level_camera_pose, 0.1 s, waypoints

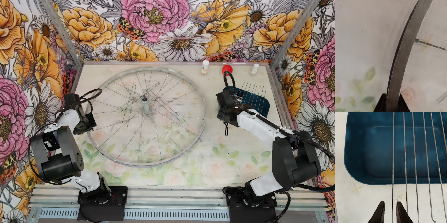R 286 833 466, 27 83 48, 88 -2 -47, 17. L -386 876 424, -13 96 24, 89 1 45, 14. Camera 928, 0 86 51, 100 1 0
R572708366527583548588498453017 L403719356487596524589501545014

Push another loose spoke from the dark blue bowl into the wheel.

R572708366527583549589498454017 L403718357486596526589501545009
